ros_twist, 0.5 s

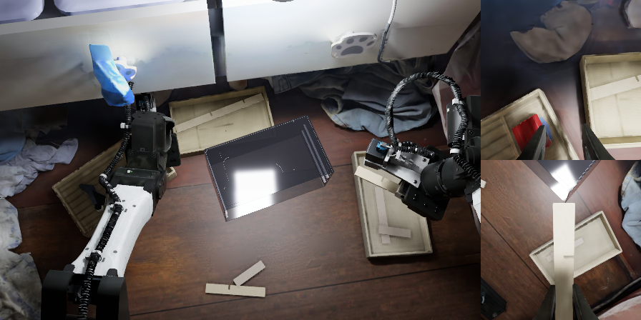R 307 -279 211, 16 18 -97, 81 -58 2, 17. L 518 152 73, 65 1 -76, 0 -100 -1, 35. Camera 143 26 967, 32 -5 -95, -14 -99 0

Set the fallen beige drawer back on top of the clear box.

right_twist: {linear: {x: 0.000, y: 0.000, z: 0.001}, angular: {x: 0.00, y: 0.01, z: 0.01}}
right_gripper: {position: 0.011}
left_twist: {linear: {x: 0.030, y: -0.019, z: -0.010}, angular: {x: 0.01, y: 0.00, z: 0.02}}
left_gripper: {position: 0.035}
